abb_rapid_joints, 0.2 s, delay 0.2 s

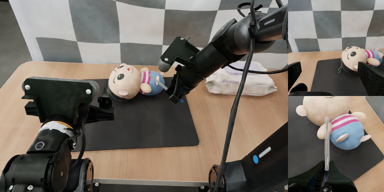R joints 1 85 -41 39 43 -90, 272 -55 82, 26 44 -86, 90 -44 5, 7. L joints 1 -1 0 -2 18 7, 177 160 153, 98 3 -21, 1 -100 -6, 100. Camera -156 11 467, 72 2 -69, 4 -100 1
T_ROB_R: MoveAbsJ [1.2,84.9,-40.6,38.9,42.7,-90.3], vmax, fine, tool0;
T_ROB_R: g_MoveTo 7.1;
T_ROB_L: MoveAbsJ [0.7,-0.5,-0.2,-2.2,17.9,6.9], vmax, fine, tool0;
T_ROB_L: g_MoveTo 99.8;

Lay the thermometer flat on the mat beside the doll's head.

T_ROB_R: MoveAbsJ [19.3,81.4,-49.5,18.8,45.4,-39.4], vmax, fine, tool0;
T_ROB_R: g_MoveTo 0.0;
